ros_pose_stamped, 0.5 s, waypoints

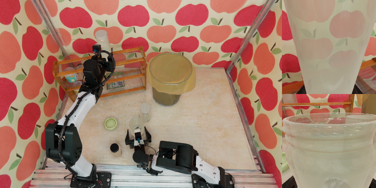R 246 81 56, 98 18 -3, 18 -98 0, 95. L 536 236 356, 99 -13 -1, -13 -99 0, 54. Camera -97 33 919, 57 3 -82, 2 -100 -2
right_pose: {position: {x: 0.2461, y: 0.0810, z: 0.0560}, orientation: {x: -0.715, y: -0.065, z: -0.693, w: 0.065}}
right_gripper: {position: 0.0947}
left_pose: {position: {x: 0.5362, y: 0.2365, z: 0.3564}, orientation: {x: 0.708, y: -0.047, z: 0.703, w: 0.045}}
left_gripper: {position: 0.0538}

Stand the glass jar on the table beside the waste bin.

right_pose: {position: {x: 0.2457, y: 0.0800, z: 0.0562}, orientation: {x: -0.717, y: -0.065, z: -0.691, w: 0.063}}
right_gripper: {position: 0.0605}
left_pose: {position: {x: 0.5362, y: 0.2365, z: 0.3544}, orientation: {x: 0.707, y: -0.050, z: 0.704, w: 0.048}}
left_gripper: {position: 0.0960}
